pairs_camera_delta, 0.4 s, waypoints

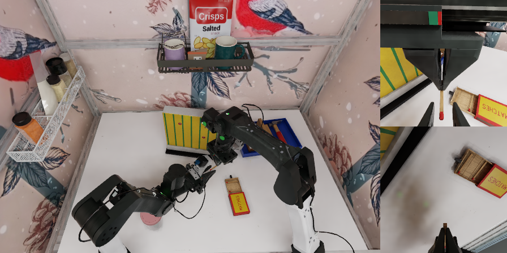R 109 142 851, -6 69 72, 58 61 -54, 3. L 80 167 844, 80 -28 53, 57 62 -54, 24. Camera 888, -1 -65 -76

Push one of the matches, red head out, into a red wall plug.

R: position x=+0 y=+0 z=+1 grip=-3 | L: position x=+0 y=-2 z=-1 rotation rx=+0.4 ry=+0.1 rz=-0.3 grip=-1
